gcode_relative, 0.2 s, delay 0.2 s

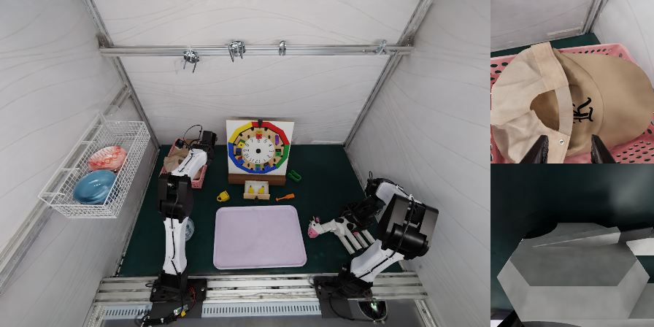R 224 -384 50, -11 30 -95, -94 -34 0, 69. L 543 331 140, 47 65 -60, 88 -42 23, 35. Camera -121 64 881, 64 -1 -77, -2 -100 0

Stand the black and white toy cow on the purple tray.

T1 G91 G1 X11.9 Y23.8 Z23.1 A-1.8 B-8.0 C-0.2 S54.1
T2 G91 G1 X0.0 Y0.0 Z0.0 A0.0 B0.0 C0.0 S36.0
